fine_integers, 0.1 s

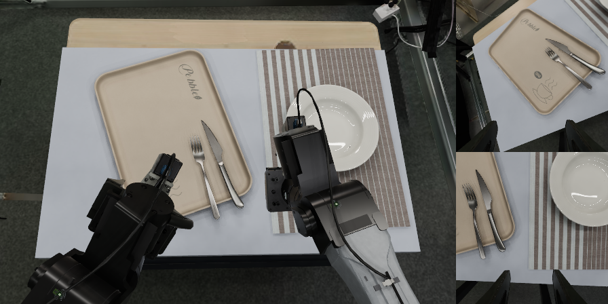R 336 -140 171, 41 1 -91, 5 -100 2, 46. L 294 102 235, 65 -3 -76, -40 -86 -31, 73. Camera 149 2 852, 33 -5 -94, -2 -100 5
33563,-13975,17090,30643,854,6605,4562,29376,10195,23482,-27066,7528,-10183,7316

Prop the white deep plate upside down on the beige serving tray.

31759,-17365,19719,30507,468,6937,4604,29922,7330,21658,-25903,8574,-10385,7060
